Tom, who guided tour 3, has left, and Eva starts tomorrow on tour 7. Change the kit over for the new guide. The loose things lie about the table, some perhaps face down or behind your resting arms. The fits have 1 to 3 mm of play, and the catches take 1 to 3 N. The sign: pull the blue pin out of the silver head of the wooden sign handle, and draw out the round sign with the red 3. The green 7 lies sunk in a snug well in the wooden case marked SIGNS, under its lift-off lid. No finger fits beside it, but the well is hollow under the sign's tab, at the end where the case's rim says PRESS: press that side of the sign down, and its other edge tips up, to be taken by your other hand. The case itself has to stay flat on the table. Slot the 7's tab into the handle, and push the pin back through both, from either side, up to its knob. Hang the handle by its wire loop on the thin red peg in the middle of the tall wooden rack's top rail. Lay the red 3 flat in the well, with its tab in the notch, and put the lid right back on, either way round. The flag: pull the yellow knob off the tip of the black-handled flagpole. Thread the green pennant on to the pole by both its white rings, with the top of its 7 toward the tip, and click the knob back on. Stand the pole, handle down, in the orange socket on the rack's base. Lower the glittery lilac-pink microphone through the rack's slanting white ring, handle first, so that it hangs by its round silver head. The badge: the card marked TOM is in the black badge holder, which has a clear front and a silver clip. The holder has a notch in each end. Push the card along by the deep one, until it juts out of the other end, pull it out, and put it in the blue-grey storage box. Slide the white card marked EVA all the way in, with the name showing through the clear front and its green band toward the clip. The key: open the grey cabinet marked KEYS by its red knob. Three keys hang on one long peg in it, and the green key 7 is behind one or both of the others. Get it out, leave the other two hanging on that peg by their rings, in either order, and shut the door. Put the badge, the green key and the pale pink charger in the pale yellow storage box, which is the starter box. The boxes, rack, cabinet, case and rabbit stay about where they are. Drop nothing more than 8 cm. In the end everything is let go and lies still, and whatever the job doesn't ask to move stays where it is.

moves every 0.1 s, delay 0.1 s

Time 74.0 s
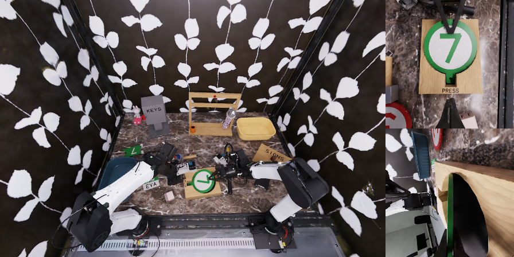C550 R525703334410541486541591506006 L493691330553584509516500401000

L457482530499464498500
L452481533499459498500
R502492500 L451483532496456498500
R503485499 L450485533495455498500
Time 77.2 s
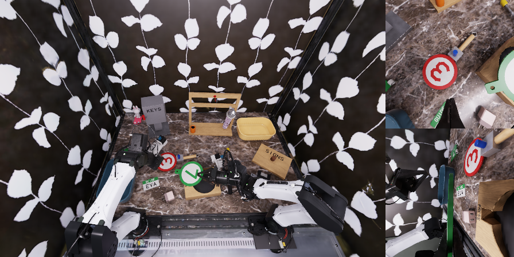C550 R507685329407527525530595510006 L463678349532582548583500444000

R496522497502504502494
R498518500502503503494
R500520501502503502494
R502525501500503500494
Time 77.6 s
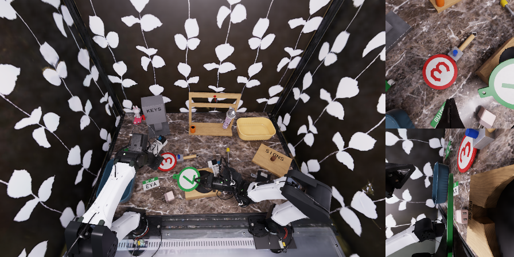C550 R506694327408529525532594509006 L463678349532582548583500444000

R504523500499503499494
R505518500499503498494
R504508501500504499494
R503504502501504500494
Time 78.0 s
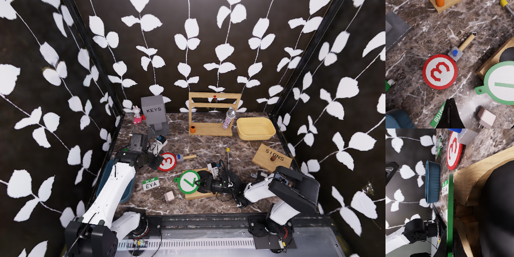C550 R507700327409533525536593507006 L463678349532582548583500444000

R503504502501504500494
R503503501501503500494
R503503501501503500494
R503503501501503500494
R503503502501503500494
R502502502500503501494
R501502503
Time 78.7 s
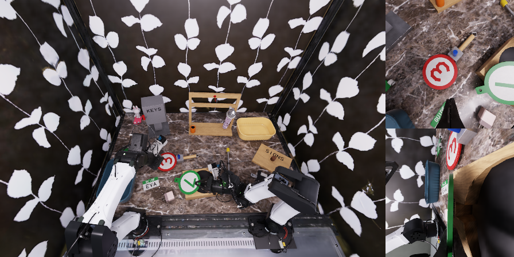C550 R507701327409533526536593507006 L463678349532582548583500444000

R501502502
R501501501
hold
hold
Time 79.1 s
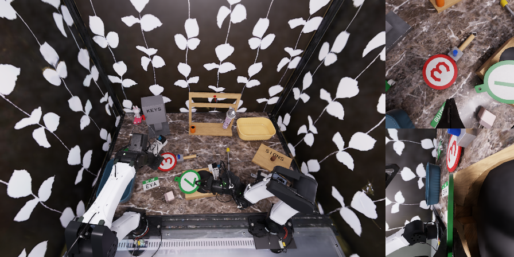C550 R507701327409532527535593506006 L463678349532582548583500444000

R501501500500500499520
R501501500500500499520
R501501500500500499516
hold
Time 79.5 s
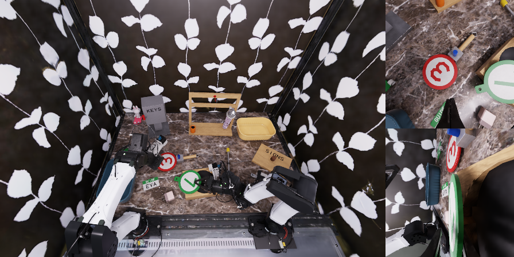C550 R507701327409532528535593506024 L463678349532582548583500444000

hold
hold
hold
hold
hold
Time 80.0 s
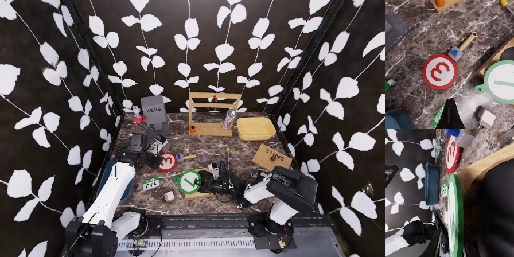C550 R507701327410533527536593506024 L463678349532582548583500444000

hold
hold
hold
hold
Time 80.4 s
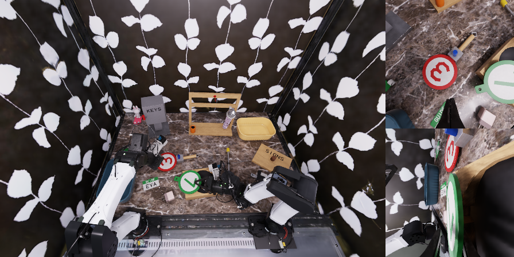C550 R507701327410533527536593506024 L463678349532582548583500444000

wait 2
R513495495 L507495494487506509540
R526491491 L514490489475512517540
R541500485496499494500 L521488497473518525540
R548513482492498487500 L519498499473521530525
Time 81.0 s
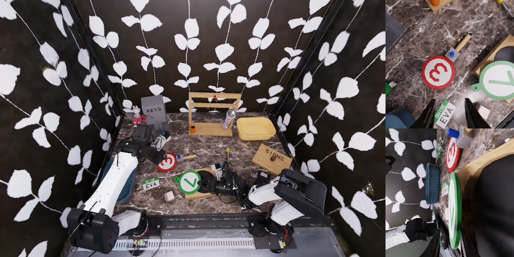C550 R514697326410532529535593507024 L469672354529589534577499436046

R560523480498487471500 L516513504478524533517
R571531478504476457500 L516520512482527533505
R579524480511466449500 L517534517485528532500
R582516479514458444500 L518542521487529530500
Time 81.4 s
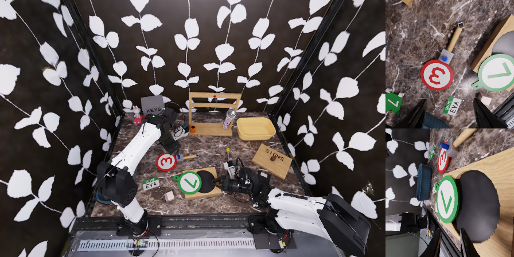C550 R532696328418549528555582518024 L480675363510599513557505418063

R582498495519461447500 L517551518488527527500
R580481509524463451500 L517555515488526524500
R574469521526467456500 L517560511488523522500
R566468528527470460500 L519562510488521520500
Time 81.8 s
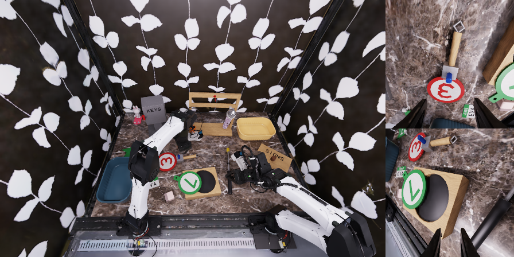C550 R553688338439573530575542551024 L490693372492600502534505406063

R565476532522480460500 L511543503491514514500
R567481536519490461500 L502523496494507509500
R545487527510500476500 L493503491496503506500
R522492517503506492500 L493496492498502505500
